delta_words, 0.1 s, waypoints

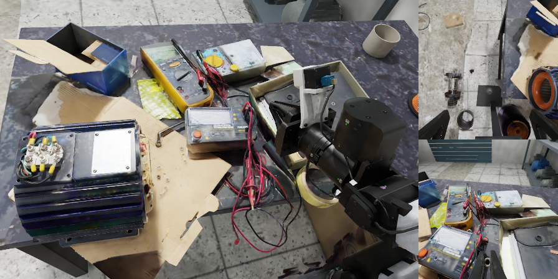R 179 417 335, -39 35 85, 91 3 41, 8. L -386 252 145, -12 89 45, 97 0 25, 95. Camera 555, 11 85 52, 99 -13 0

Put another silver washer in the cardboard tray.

R right 100 away 58 tipnear 3 cw 17 tipright 2 close 3 L right 0
